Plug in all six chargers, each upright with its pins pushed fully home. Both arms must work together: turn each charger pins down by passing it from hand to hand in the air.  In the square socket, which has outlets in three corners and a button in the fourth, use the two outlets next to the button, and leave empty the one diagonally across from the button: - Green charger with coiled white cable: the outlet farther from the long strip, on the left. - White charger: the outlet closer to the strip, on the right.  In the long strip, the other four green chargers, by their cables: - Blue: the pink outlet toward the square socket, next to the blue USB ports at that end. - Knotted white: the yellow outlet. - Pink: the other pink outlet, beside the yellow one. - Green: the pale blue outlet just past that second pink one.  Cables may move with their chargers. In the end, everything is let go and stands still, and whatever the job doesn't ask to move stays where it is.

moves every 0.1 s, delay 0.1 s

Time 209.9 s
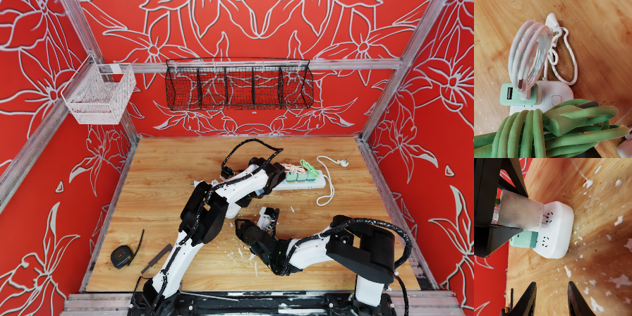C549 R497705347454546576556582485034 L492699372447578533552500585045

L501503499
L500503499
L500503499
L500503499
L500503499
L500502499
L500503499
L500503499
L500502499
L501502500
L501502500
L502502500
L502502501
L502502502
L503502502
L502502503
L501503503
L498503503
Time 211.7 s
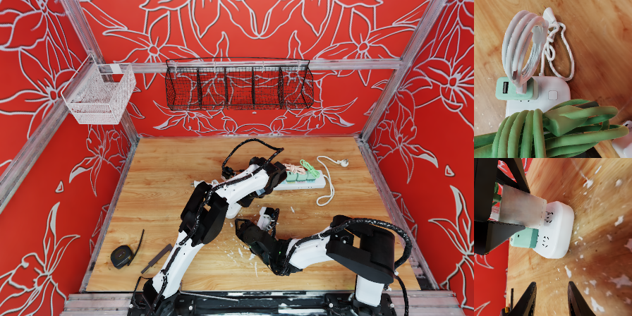C549 R497705347454546576556582485034 L494699372450580533553498585045

L496503502499500504490
L495503502499500504490
L495503502499500504490
L495502502499500504490
L495502502499500504490
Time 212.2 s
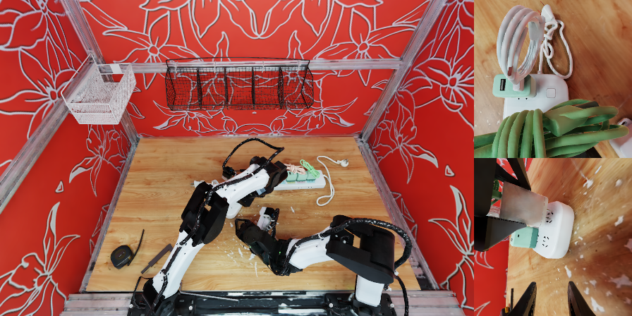C549 R497705347454546576556582485034 L495699373451581533552498585045

L495502501500500503490
L495502501500500503490
L495502501
L495502501
L495502501
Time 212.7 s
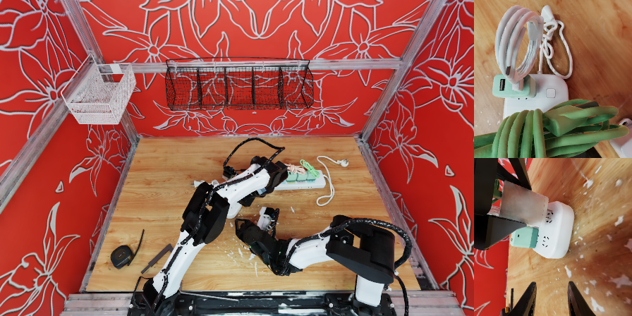C549 R497705347454546576556582485034 L495699373450580533553498585045

L496502500
L497502499
L497502499
L497502499
L497502499
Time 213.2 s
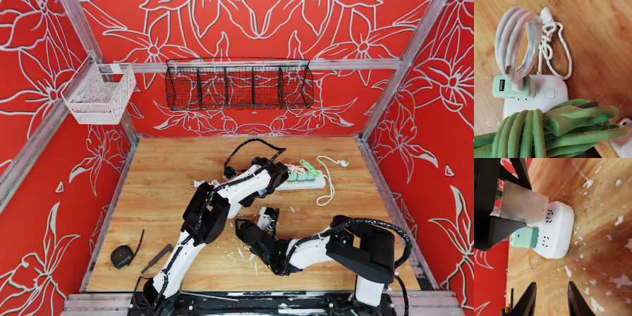C549 R497705347454546576556582485034 L495699373449579534553498585045

L497502499
L497502499
L497502499
L497502499
L497502499
L501497500
L505491502
L504487502
L503484501
L500480498502499497490
L500477497502499496490
L499477497502499496490
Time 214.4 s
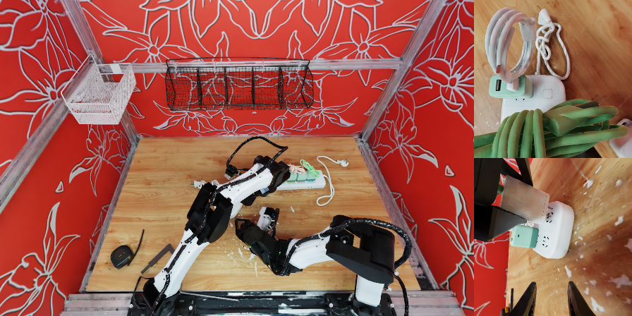C549 R497705347454546576556582485034 L496699374447578532553501585045

L499477498502499496490
L500477497502499496490
L500477497502499496490
L497477496502499497490
L493477495501499498490
L487478493
L482478492
L482479492
L485481496
L493482498502501498490
L498483499502501498490
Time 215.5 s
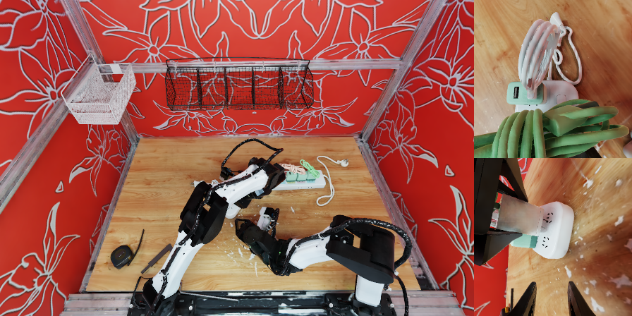C549 R497705347454546576556582485034 L491699371446579531552502585045

L499483499
L499483499
L499483499
L499483499
L499483499
L499483499
L499484500
L499488500
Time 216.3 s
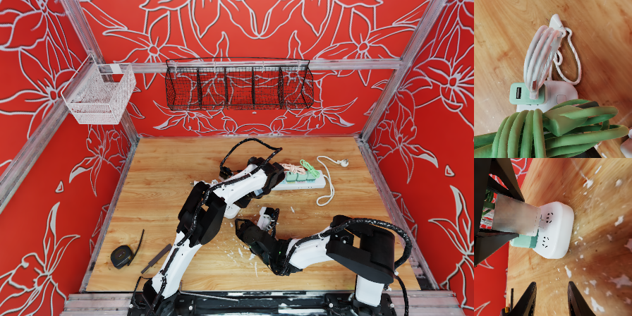C549 R497705347454546576556582485034 L491697371448579532552500585045

L498495499
L498499499
hold
hold
hold
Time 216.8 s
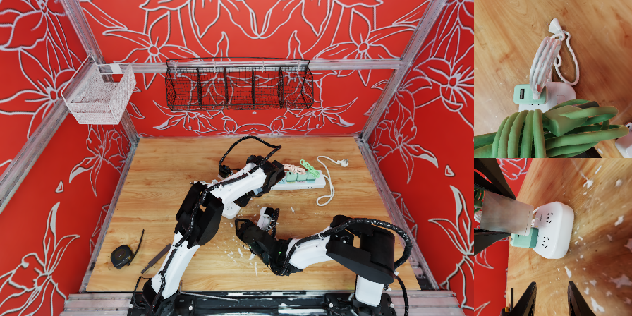C549 R497705347454546576556582485034 L491695370449579532553500585045

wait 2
L500501502
L501502503
L501505505500500499490
L502507507
L502507507
L504509507500499498490
L505512508
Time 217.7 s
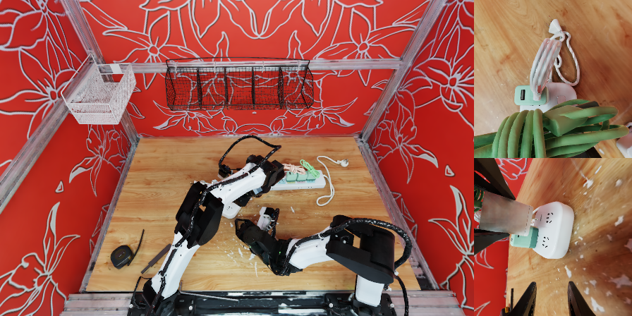C549 R497705347454546576556582485034 L491695370448579532553500585045

L507515507
L507518506
L506520505
L506519505
L505516504
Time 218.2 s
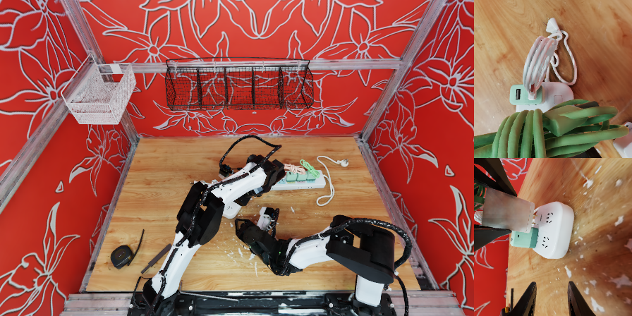C549 R497705347454546576556582485034 L491696371449579533553500585045

L505515504
L505514504
L505514504
L504514504
L503513503
L502508501
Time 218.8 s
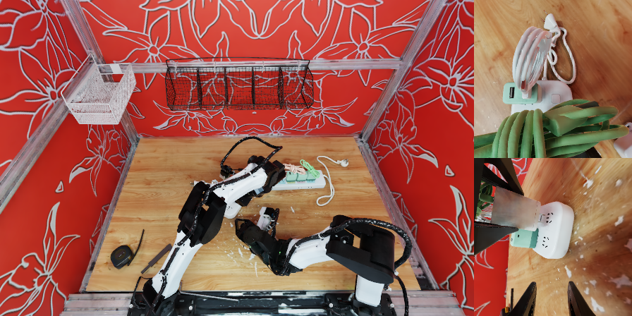C549 R497705347454546576556582485034 L492698372449580532553500585045

L501503501
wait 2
L499501501
L498501502
L499501502
L500501502
L500501503
L501501502
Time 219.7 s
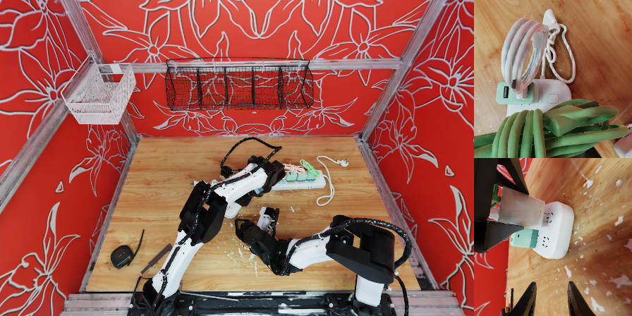C549 R497705347454546576556582485034 L493699373450580532553499585045

L501501502
L501500501
L501498501
L501498501
L501498501
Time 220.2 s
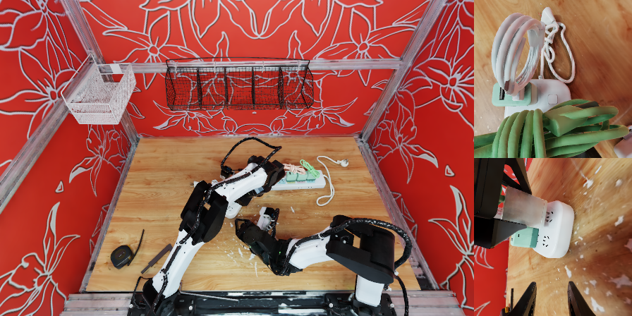C549 R497705347454546576556582485034 L493700374449580531552500585045

L500498500
L500498500
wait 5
L500500499
L501501499
L501503499
L501504499
L501506499
L501507499
L500507499
L500507499
L500507499
L500507499
L500507499
L500506499
L500504499
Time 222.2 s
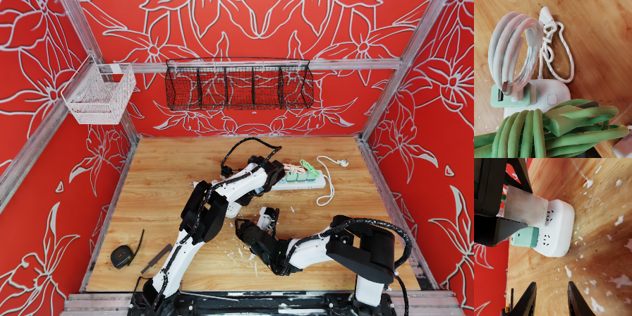C549 R497705347454546576556582485034 L493701374450581531552499585045

L500502499
hold
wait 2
L499502499
L499504499
L498504499
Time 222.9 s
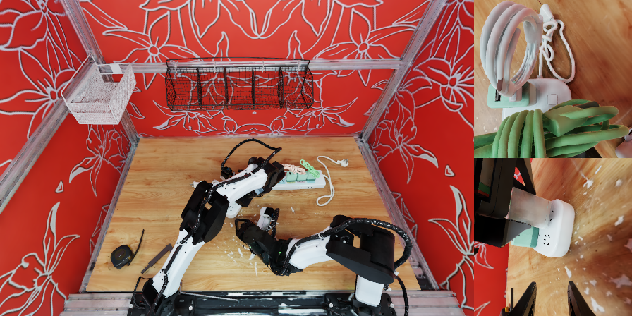C549 R497705347454546576556582485034 L493702374449580531552499585045

L498503499
L497502499
L497502499
L497502499
L497502499
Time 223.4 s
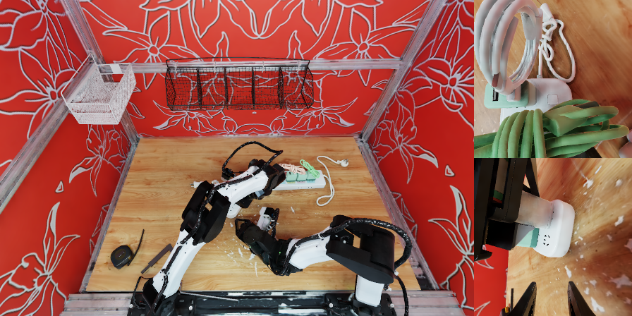C549 R497705347454545576556582485034 L493703374448579533553499585045

L498502498497499498490
L498502498497499498490
L499502498497499498490
L499502498497499498490
L499502498498499498490
L499502498498499498490
L499502498
L499502498
L500502498
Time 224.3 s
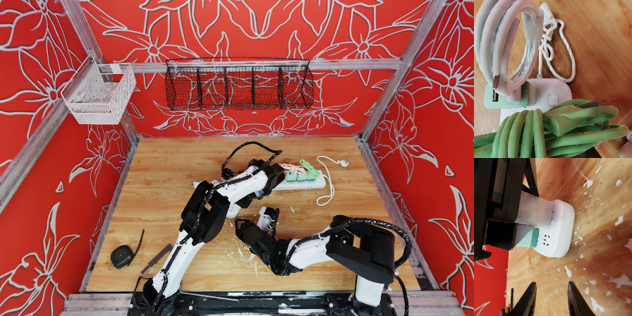C549 R497705347454545576556582485033 L493703374449580533553499585045

L500502498
L500502498
R501497498 L500501499498500500524
R502494496 L500499500498500500524
R505486492 L500499500499500501522
